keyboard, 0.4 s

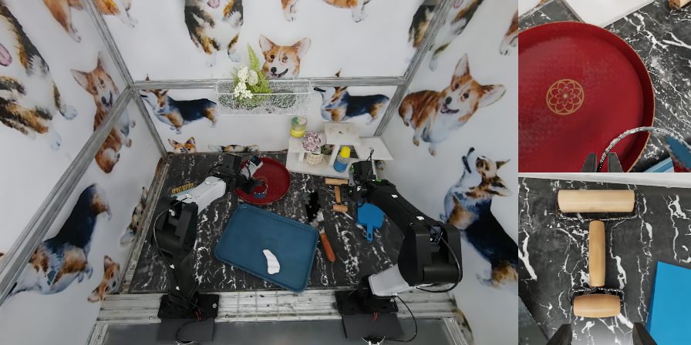R 358 753 506, 7 87 49, 99 -1 -13, 45. L -28 739 567, 55 68 48, 69 -5 -73, 9. Camera 875, -1 77 64, 100 2 0

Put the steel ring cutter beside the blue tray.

L> a43 f11 s13 k1 q4 j1 x9
